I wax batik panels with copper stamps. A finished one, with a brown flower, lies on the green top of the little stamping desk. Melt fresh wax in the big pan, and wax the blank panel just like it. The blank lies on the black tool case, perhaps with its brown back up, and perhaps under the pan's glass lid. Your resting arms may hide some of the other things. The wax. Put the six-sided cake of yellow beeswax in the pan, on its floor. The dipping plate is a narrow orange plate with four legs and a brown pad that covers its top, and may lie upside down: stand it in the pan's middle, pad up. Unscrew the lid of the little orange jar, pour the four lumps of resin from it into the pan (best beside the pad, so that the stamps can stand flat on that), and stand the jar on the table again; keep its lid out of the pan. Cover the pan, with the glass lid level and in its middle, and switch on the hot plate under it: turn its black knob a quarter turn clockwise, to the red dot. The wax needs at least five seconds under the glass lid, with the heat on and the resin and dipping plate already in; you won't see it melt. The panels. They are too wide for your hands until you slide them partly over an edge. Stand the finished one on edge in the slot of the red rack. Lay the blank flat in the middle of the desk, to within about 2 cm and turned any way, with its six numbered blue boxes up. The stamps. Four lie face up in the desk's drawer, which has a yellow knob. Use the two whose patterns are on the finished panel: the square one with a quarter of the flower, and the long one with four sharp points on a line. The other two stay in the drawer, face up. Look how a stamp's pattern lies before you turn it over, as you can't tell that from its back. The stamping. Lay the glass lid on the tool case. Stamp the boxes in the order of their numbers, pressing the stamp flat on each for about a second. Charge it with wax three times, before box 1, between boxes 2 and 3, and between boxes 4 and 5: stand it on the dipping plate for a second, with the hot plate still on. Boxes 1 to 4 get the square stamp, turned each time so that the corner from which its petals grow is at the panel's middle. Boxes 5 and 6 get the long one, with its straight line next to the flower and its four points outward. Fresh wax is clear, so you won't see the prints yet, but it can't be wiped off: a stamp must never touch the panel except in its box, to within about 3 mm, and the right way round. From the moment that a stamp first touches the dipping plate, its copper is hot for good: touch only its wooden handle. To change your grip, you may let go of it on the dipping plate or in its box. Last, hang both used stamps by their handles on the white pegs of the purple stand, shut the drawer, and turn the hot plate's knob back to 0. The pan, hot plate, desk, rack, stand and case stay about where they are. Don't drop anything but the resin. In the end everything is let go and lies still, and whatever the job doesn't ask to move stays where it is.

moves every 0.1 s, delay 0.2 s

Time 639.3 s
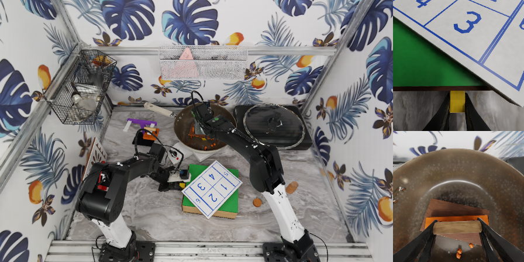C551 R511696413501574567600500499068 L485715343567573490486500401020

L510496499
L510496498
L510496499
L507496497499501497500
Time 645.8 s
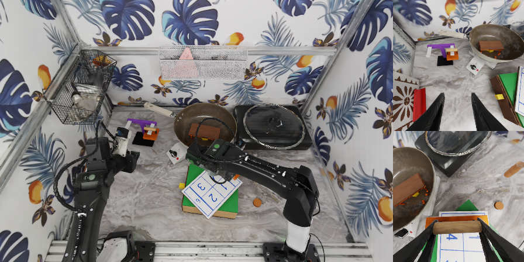C551 R531682353539577550569512428068 L439666357520561577597497477045

R507498496502500497490 L493485507506496502500
R506499496501500496490 L493486507505497502500
R505498497501500497490 L494487507505497502500
R504500498501500496490 L494487507505497503500
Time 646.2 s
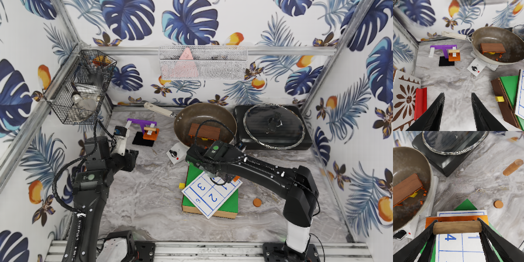C551 R532683352540577549568511427068 L439664358518560578598497479045

R504501499501500496490 L494490506504497502500
R505500499501500496490 L494491506504497503500
R505497499502500497490 L494491506504497502500
R505495498502500497490 L494491506504497502500
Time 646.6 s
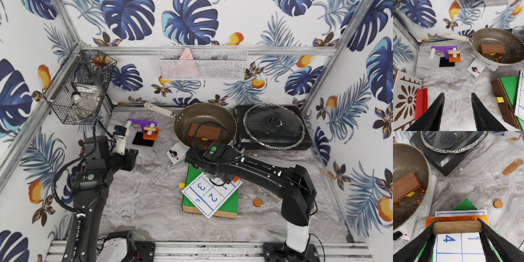C551 R531685351542577548568509427068 L439663358518560578598497479045

R505494498502500498490 L495492505504498502500
R506494499502500498490 L496493505504499502500
R506494499502500498490 L497495504503499501500
R505494499502499498490 L498496503
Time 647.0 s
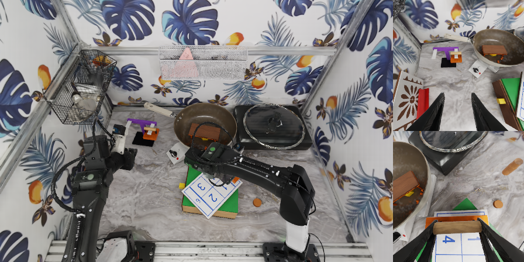C551 R531686351542577548568508427068 L438662358516559579598499481045

R504493499502499498490 L499498501
R503493500
R503493501
R502494501
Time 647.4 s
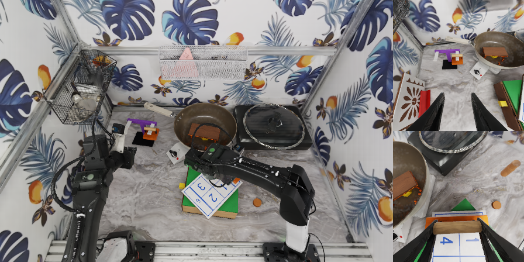C551 R532686351544576548568507427068 L437661359515557581598500481045

R501494501
R501495500
R500497500
hold
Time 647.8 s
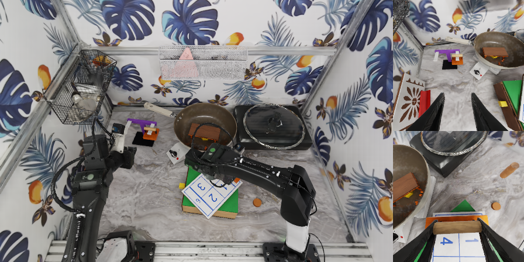C551 R533685351544575549568507427068 L437661359515557581598500481045

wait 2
R499504501499500499490
R499507501
R499507501
R498510501498500497490
R498513501498500497490
R498514501498500496490
R497516501497500495490
R497519501496500495490
R497519501496500495490
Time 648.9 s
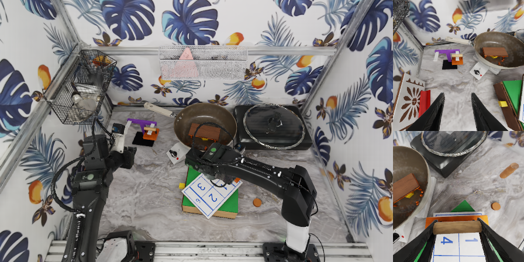C551 R533684351544575549568508427068 L437661359515557581598500481045

R497515501497500496490
R497512501498500497490
R498510501498500497490
R498510500498500497490
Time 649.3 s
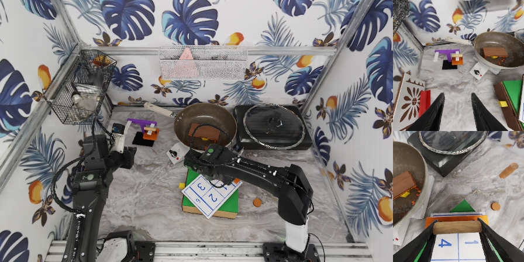C551 R533687351546575548569505427068 L437661359515557581598500481045

R498510501498500497490
R498510501498500498490
R497508501
R498504500
R498501500
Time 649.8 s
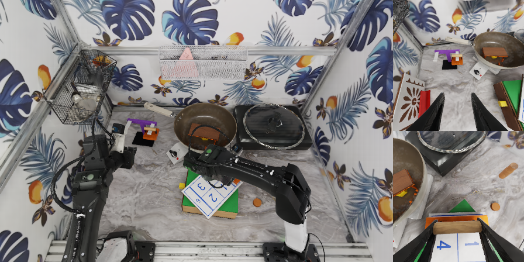C551 R533689351547574547569502427068 L437661359516557581598500481045

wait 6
R498503500499500500490
R498506500
R498506500
R499505499
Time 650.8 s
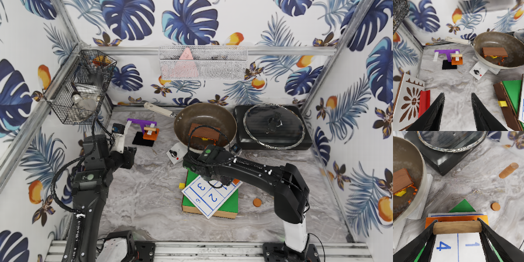C551 R532689351548574547569502427068 L437661359516557581598500481045

R499504499
R500503499
R500504499
R500504499
R500503499
R501503499
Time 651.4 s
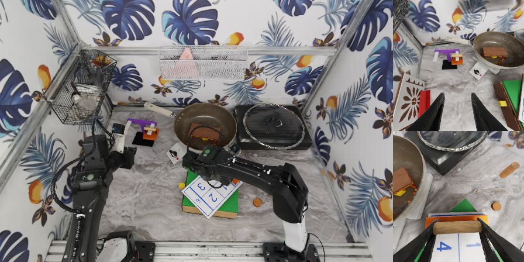C551 R532690352548574547569502427068 L437661359516557581598500481045

R501503498
R501503498
R501503498
R501502499
hold
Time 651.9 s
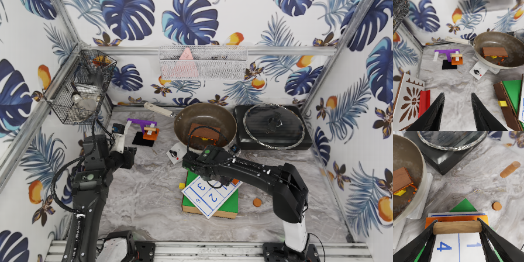C551 R532690351548575547569502427068 L437661359516557581598500481045

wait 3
R500502500500500498490
R500505500499500498490
R500504500
hold
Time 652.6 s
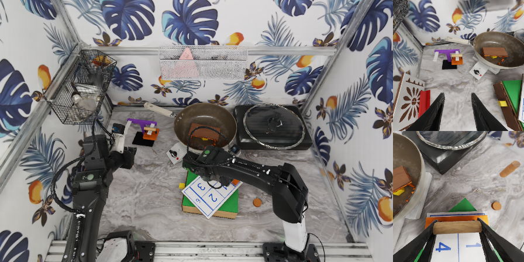C551 R532691351548575546569501427068 L437661359516557581598500481045

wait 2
R499504499
R498506498498501500490
R498508497497501501490
R497511496496501501490
R498511497496501501490
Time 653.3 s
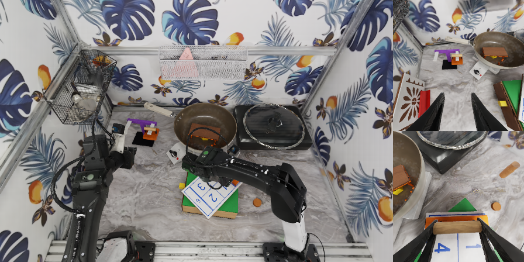C551 R532691351549574546569500428068 L437661359516557581598500481045

R498511497496501501490
R499511497496502501490
R499510497496502501490
R499510497496502501490
R499510497496502501490
R499510497496502501490
R499510497497502501490
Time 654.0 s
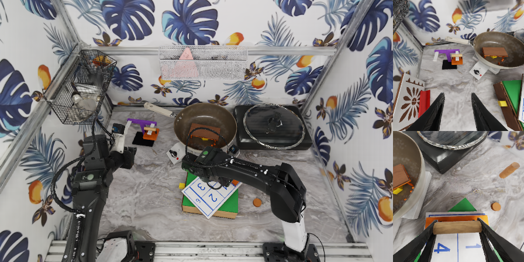C551 R532692351549574546570499428068 L437661359516557581598500481045

R501503500500501500490
R504496502502500498490
R504487503504500500490
R505478504507500502490
R505466504509500506490
R505453504512499511490
R503446506514492512490
R500445509515485512490
R498457509513479507490
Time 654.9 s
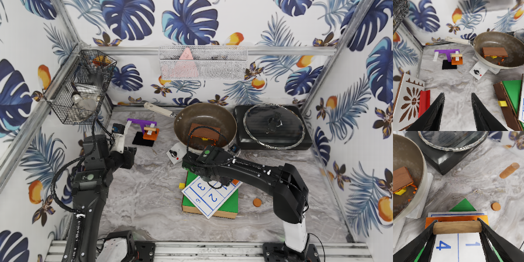C551 R532688351546575548570504428068 L437661359516557581598500481045

R495467509512474503490
R493475508511472500490
R491475507511470500490
R489473506512470500490
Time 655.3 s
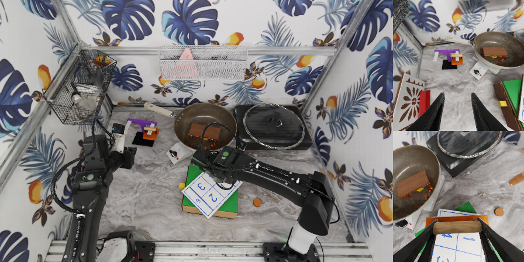C551 R533681351530575559581512443068 L437661359516557581598500481045

R487472505512470501490
R485473503511470502490
R483474502510469503490
R482474500510469503490
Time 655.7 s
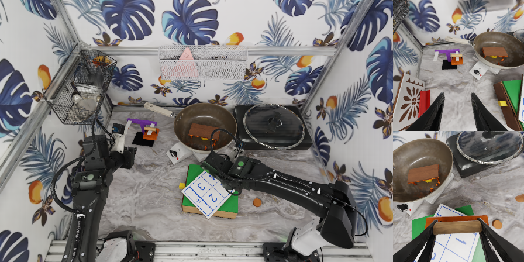C551 R533680350516572568594509468068 L437661359516557581598500481045

R482474499510469504490
R481474499511469504490
R480474498511469504490
R480473498511470505490
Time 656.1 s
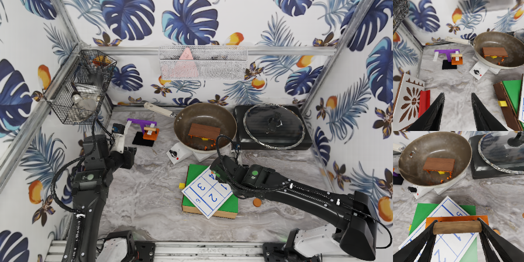C551 R531680347497571571600507498068 L437661359516557581598500481045

R479472497511470505490
R479472495511470506490
R478471494511470506490
R478472493511470506490
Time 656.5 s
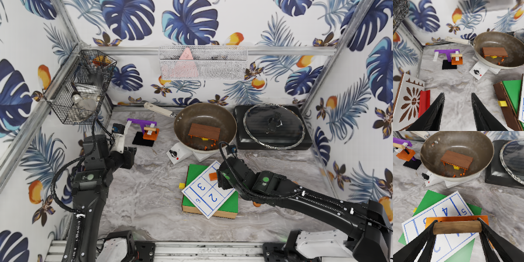C551 R528680344478570568596504526068 L437661359516557581598500481045

R477471492512469506490
R476471491512469507490
R476471490512469507490
R476471489512469507490
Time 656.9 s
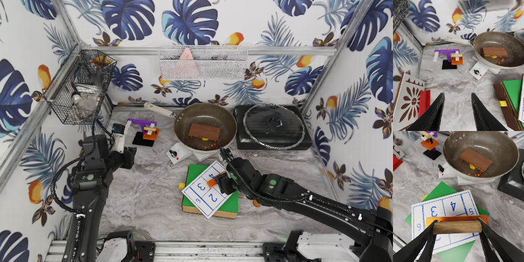C551 R524681340462570560585502552068 L437661359516557581598500481045

R476471488511469507490
R476471487511469507490
R476472486511469508490
R476472486511468508490
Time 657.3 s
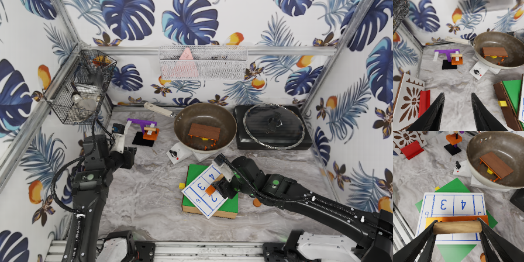C551 R520681336448571548567499574068 L437661359516557581598500481045

R476473486511468508490
R476474486511468507490
R475474485511468507490
R475472486510468507490
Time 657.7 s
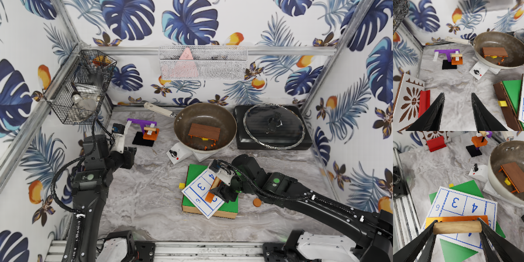C551 R516682331437571533544498590068 L437661359516557581598500481045

R476471486510468508490
R478472487510468508490
R480474485509468507490
R482476485509468507490
